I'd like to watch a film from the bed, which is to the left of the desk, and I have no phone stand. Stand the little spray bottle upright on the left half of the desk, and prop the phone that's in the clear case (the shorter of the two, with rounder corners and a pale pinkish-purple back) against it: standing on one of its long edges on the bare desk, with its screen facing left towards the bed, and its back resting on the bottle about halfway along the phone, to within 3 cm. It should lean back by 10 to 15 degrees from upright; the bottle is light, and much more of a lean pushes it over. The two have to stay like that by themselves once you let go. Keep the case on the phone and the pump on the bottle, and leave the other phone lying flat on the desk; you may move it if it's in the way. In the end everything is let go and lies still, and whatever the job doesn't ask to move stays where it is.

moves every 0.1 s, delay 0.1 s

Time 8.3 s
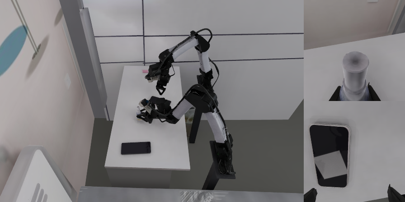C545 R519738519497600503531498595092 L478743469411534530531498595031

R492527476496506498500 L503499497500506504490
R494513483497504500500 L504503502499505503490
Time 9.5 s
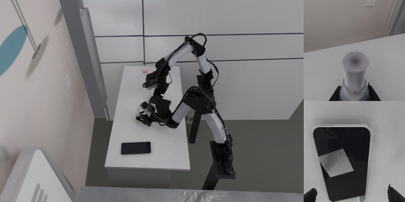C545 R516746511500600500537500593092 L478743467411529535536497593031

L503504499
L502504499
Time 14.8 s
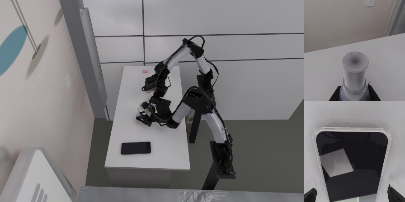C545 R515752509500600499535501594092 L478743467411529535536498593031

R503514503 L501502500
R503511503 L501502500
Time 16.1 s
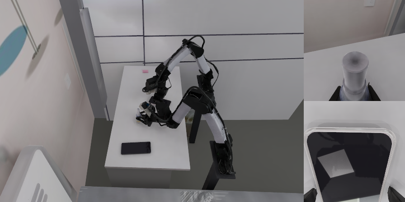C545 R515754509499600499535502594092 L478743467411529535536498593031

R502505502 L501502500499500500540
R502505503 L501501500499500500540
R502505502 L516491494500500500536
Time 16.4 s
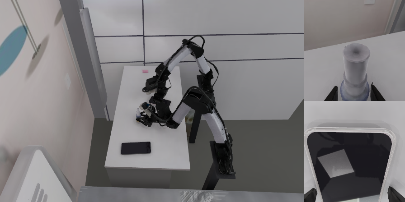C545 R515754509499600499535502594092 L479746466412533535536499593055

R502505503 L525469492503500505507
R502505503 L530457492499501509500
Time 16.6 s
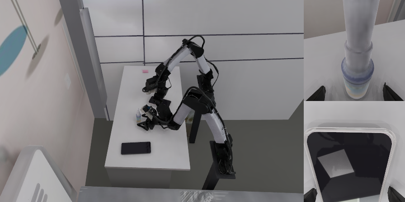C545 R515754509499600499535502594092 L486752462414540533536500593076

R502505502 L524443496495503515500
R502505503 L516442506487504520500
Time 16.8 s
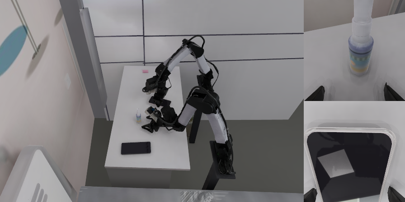C545 R515754509499600499535502594092 L491747460414538533538504593076

R502505503 L512447511480505522500
R502505502501501499460 L516451518475505523465
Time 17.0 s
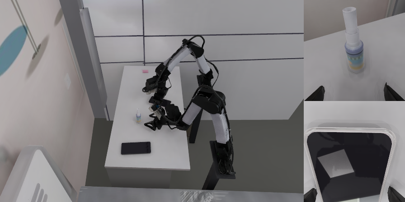C545 R515754509499600499535502594092 L495743462413536534541515590076

R502505502502501499460 L523453521473504524465
R500502500501501499460 L531455519472504524483
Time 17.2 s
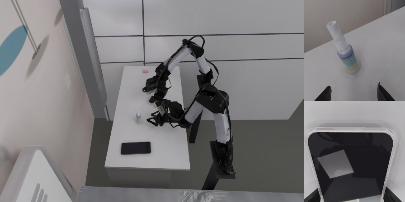C545 R515754509499600499535501594079 L498740464412534533543528586049

R498499499501501499460 L535457514472503524500
R498489499501501499460 L536457509472502525500
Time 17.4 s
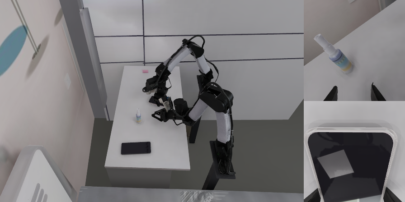C545 R515754509498600499535501594079 L505738468411531533545545577041

R498479498 L536457507473502525500
R495467494497507501490 L537459505473501524500
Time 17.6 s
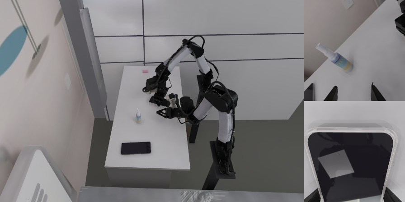C545 R517754510501600500535499594079 L512735470410527533543561566041

R491457489493513503490 L538460505473501523500
R491444482489521505490 L539460504473501523500
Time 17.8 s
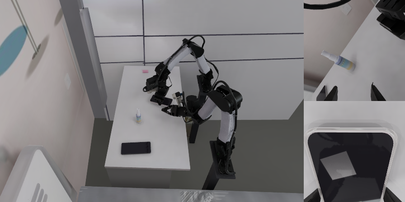C545 R518751511504600502539497592079 L521732472409523533538578550041

R493433476485526505490 L540461503474501523500
R495429465482530506490 L540463501474500523500
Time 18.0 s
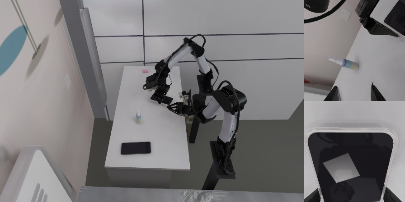C545 R518744509503600498549500587079 L529729474408519534531588535041

R499431456481532505490 L541465500474500522500
R506441447482533503490 L541467496473500521500
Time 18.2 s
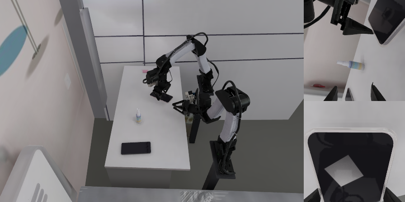C545 R517736505499600492561507579079 L537727475408515535523596519041

R511448442482533502490 L541467493474500521500
R511454447483530501490 L530470487475500520500
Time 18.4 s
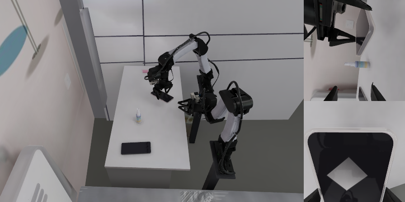C545 R518732499497599488569511571079 L543725475408512537516599506041

R510456455484528501490 L519476482475500519500
R503462470487520501490 L497480489480499516500
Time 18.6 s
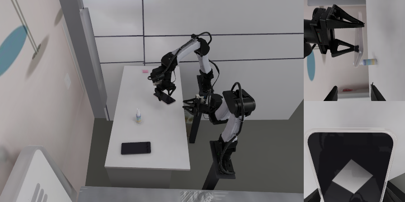C545 R522728492496599483578513561079 L548723473408509538506599491041

R499468481490513502490 L483482501485500513500
R496472487491507503490 L484485507492500509500
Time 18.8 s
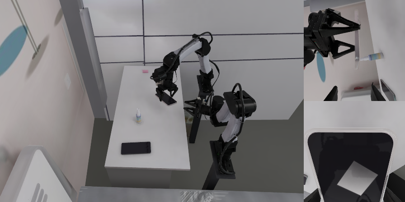C545 R523726489495598481584514552079 L548721470407506536498598479041

R496474489493504504490 L492487510497502505500
R496474490493502504490 L498484511503502503500
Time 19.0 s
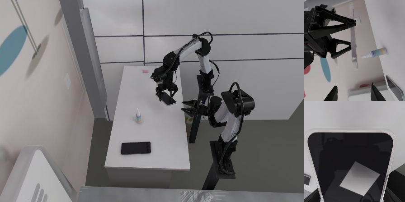C545 R523726488495598480586514549079 L545722470407506535495595471041

R496474490493501505490 L498483510506501502500
R498478492494500504490 L498483509507501502500
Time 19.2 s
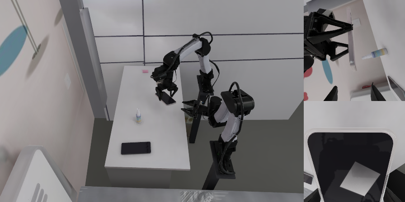C545 R522723487493597478586517547079 L545722470407506536494595468041

R500486494496500502490 L498483509508500502500
R500494496 L498484508507500501500
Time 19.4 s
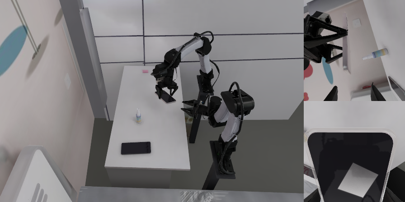C545 R521720487491597476586520547079 L545721471407505536493595469041

R501501498 L499489505505500501500
R501502500 L500493501503500500500
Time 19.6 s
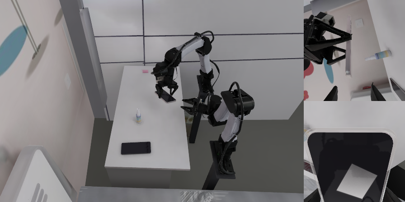C545 R521719486490596474586521546079 L545720472407504537492596472041

R501502500 L500494500503500500500
R500502500 L500495500
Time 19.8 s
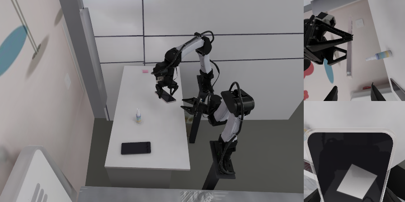C545 R522719486490596474586521546079 L545719472407503537492596473041

R500502500 L500498500
R500502501
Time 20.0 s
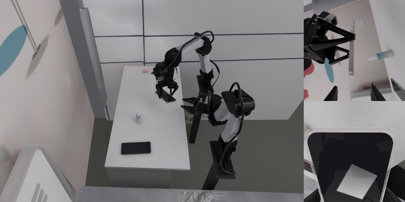C545 R522719486490596474586521546079 L545718472407503537492596473041

R500502500
R500502500
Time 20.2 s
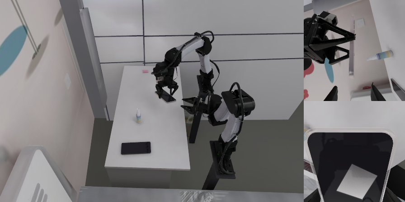C545 R522719486490596474586521546079 L545718472407502537492596474041

R500502500
R500502500
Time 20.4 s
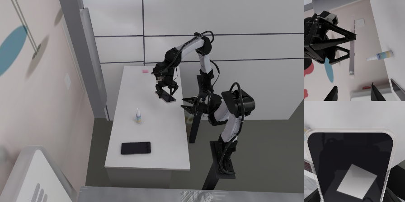C545 R522719486490596474586521546079 L545718472407502537492596474041

R500502501
R500502500
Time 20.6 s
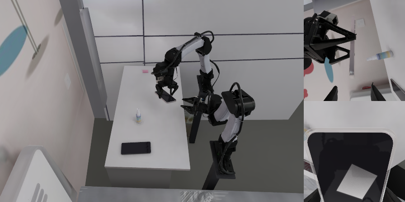C545 R522719486490596474586521546079 L545718472407502537492596474041

R500502501
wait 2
R500502500
hold
R500502500
L487498507
L474497513
L467497518500501501500
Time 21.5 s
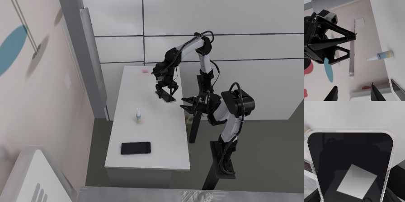C545 R522719486490596474586521546079 L540716473406501535493597476041

L467504521498503501500
L475509519496504500500
